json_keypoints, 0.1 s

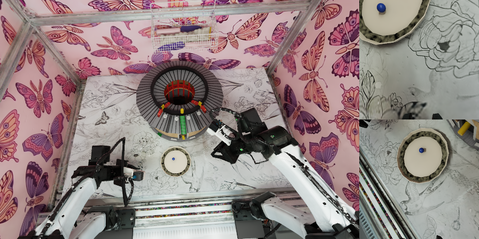R 203 -131 208, 6 60 -80, 70 -59 -39, 24. L 180 193 67, 15 -61 -78, -94 15 -30, 16. Camera 25 7 869, 44 -2 -90, -6 -100 -1
{"right": {"points": [196.1, -202.5, 303.9, 187.6, -118.0, 216.3, 218.6, -144.1, 199.1]}, "left": {"points": [162.2, 266.1, 160.4, 163.1, 195.8, 61.5, 197.3, 190.3, 72.4]}}

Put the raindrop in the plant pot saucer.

{"right": {"points": [217.5, -150.1, 299.4, 202.7, -86.0, 196.6, 231.0, -117.6, 182.5]}, "left": {"points": [157.5, 264.9, 158.5, 152.0, 193.5, 60.5, 186.6, 187.5, 69.7]}}
